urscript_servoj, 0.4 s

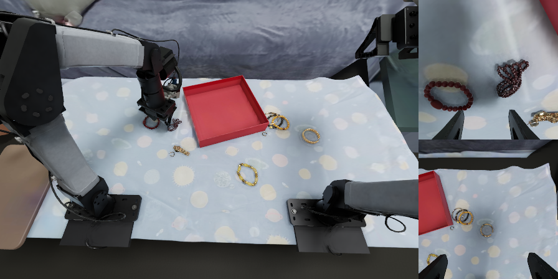R joints -12 76 98 -84 -7 -12, 272 -346 311, 48 2 -88, 2 -100 -1, 92. L joints -24 106 71 -60 0 3, 281 184 42, -9 3 -100, -44 -90 1, 53. Camera -80 9 548, 50 1 -87, 2 -100 0
servoj([-0.2096, 1.3249, 1.7109, -1.4677, -0.1179, -0.2009]) # right
rq_move(0) # right
servoj([-0.4136, 1.8535, 1.2464, -1.0522, 0.0074, 0.0474]) # left
rq_move(108) # left

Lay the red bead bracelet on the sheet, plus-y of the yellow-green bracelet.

servoj([-0.3706, 1.7692, 1.1934, -1.0298, 0.0010, 0.1106]) # left
rq_move(184) # left
